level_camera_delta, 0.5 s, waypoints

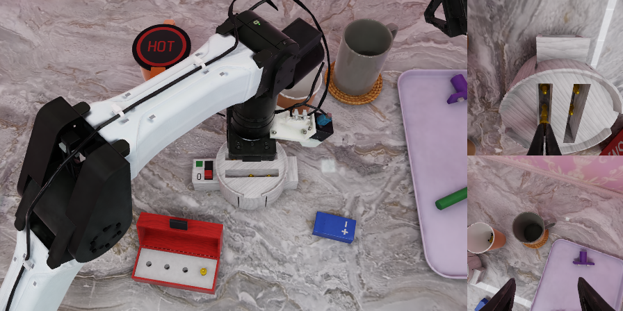R 275 463 441, -17 84 52, 95 -1 32, 64. L 7 651 333, -6 100 0, 2 0 -100, 3. Camera 723, -2 89 45, 100 2 0

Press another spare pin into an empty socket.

R500500500500500500501 L502494502502501499497
